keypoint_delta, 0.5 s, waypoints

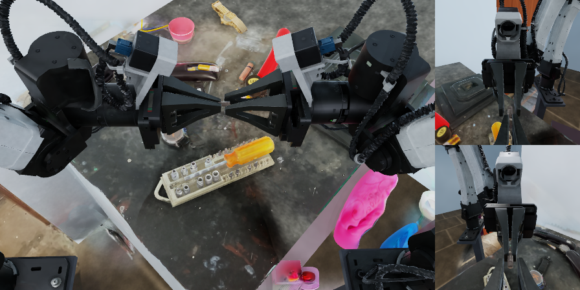R 28 373 278, -100 0 -3, -3 1 100, 15. L -2 374 277, 100 1 2, 2 -1 -100, 4. Camera 569, 1 87 50, 100 -2 0

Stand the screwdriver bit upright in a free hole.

R538496498497509518501510509 L501493496500517511499518502
